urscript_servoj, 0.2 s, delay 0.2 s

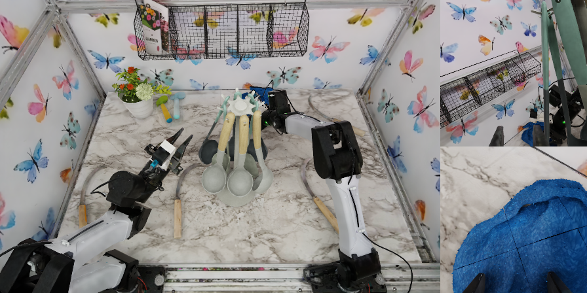R joints 15 144 105 -2 -16 -19, 598 -87 20, 61 47 -63, 64 -76 6, 54. L joints -23 65 17 69 16 17, 294 131 305, 72 -61 33, -49 -78 -38, 22. Camera -106 31 835, 56 1 -83, 0 -100 -2
servoj([0.2553, 2.5170, 1.8266, -0.0433, -0.2817, -0.3283]) # right
rq_move(107) # right
servoj([-0.4078, 1.1383, 0.3000, 1.2022, 0.2849, 0.2990]) # left
rq_move(195) # left

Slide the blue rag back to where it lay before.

servoj([0.1644, 2.4964, 1.7973, -0.1216, -0.4828, -0.5370]) # right
rq_move(104) # right
rq_move(192) # left
